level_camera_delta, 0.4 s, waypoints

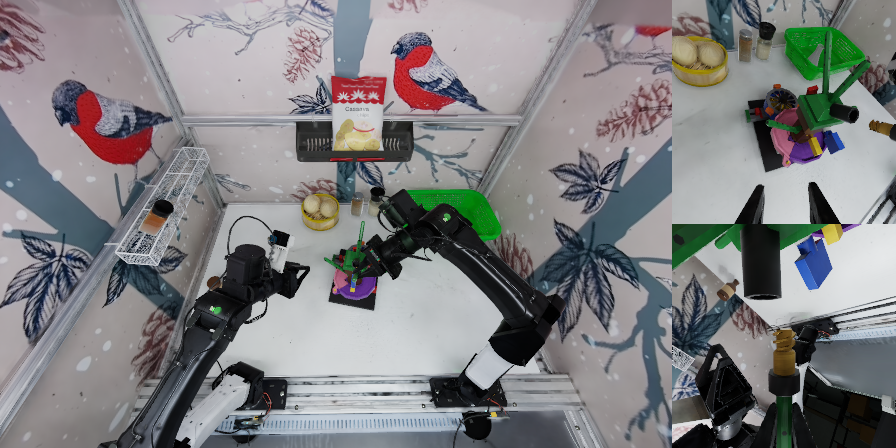R 61 584 338, -69 72 -13, 60 46 -65, 10. L -88 610 364, 57 51 64, 82 -30 -49, 29. Camera 901, 0 76 65, 100 -1 0

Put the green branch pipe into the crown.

R493501512501498506490 L500500500500500500499
